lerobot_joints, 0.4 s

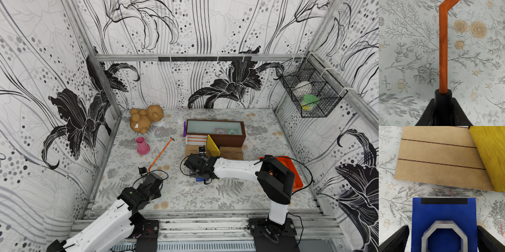R joints 59 108 69 -34 25 53, 264 0 58, 50 2 -86, 3 -100 0, 85. L joints -38 38 21 -49 -16 -51, 158 247 61, 49 -1 -87, 24 -96 15, 17. Camera -146 69 908, 64 -1 -77, -2 -100 0
{"right_j1.pos": 59.3, "right_j2.pos": 107.6, "right_j3.pos": 69.3, "right_j4.pos": -34.3, "right_j5.pos": 24.7, "right_j6.pos": 53.4, "right_grip.pos": 95, "left_j1.pos": -38.4, "left_j2.pos": 38.1, "left_j3.pos": 20.9, "left_j4.pos": -48.7, "left_j5.pos": -16.0, "left_j6.pos": -50.8, "left_grip.pos": 19}

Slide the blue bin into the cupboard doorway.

{"right_j1.pos": 59.4, "right_j2.pos": 108.1, "right_j3.pos": 68.8, "right_j4.pos": -34.0, "right_j5.pos": 24.8, "right_j6.pos": 53.6, "right_grip.pos": 65, "left_j1.pos": -38.4, "left_j2.pos": 38.1, "left_j3.pos": 20.9, "left_j4.pos": -48.7, "left_j5.pos": -16.0, "left_j6.pos": -50.8, "left_grip.pos": 0}
